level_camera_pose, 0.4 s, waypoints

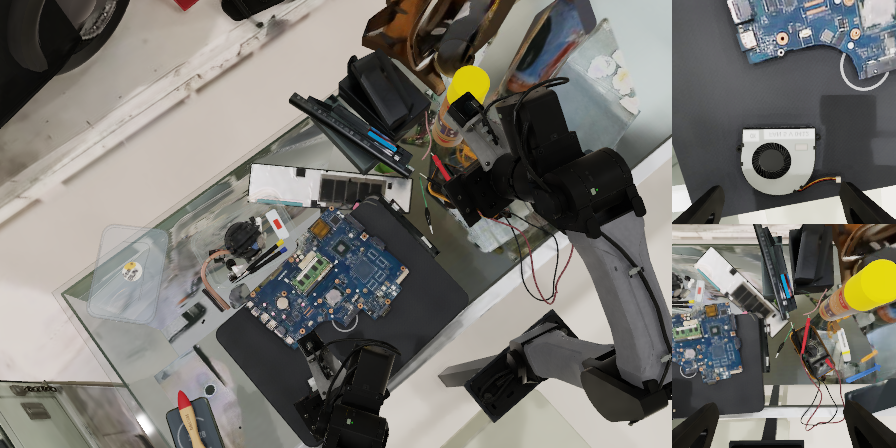R 190 831 298, -28 89 37, 79 -1 62, 92. L 1 1055 11, -14 96 24, 85 0 52, 85. Camera 1133, 0 97 26, 100 0 0
R547708325472589537579499562092 L500764253486596524585500552085

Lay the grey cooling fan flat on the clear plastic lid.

L499764254483595527585500553086
